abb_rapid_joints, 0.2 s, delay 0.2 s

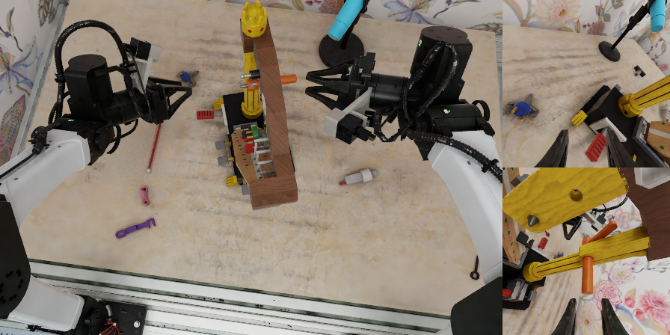R joints 10 113 90 -12 -68 -97, 448 -62 247, 14 97 -22, 45 13 89, 23. L joints 0 107 61 11 43 -6, 471 190 123, 60 -67 -43, -49 -74 47, 36. Camera 159 1 764, 25 4 -97, 13 -99 -1
T_ROB_R: MoveAbsJ [10.4,112.6,90.3,-12.2,-67.6,-97.3], vmax, fine, tool0;
T_ROB_R: g_MoveTo 23.5;
T_ROB_L: MoveAbsJ [0.4,106.7,60.6,10.6,42.6,-5.7], vmax, fine, tool0;
T_ROB_L: g_MoveTo 35.6;

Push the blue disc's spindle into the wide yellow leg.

T_ROB_R: g_MoveTo 22.7;
T_ROB_L: MoveAbsJ [1.7,112.1,68.3,-1.0,35.8,20.2], vmax, fine, tool0;
T_ROB_L: g_MoveTo 36.2;
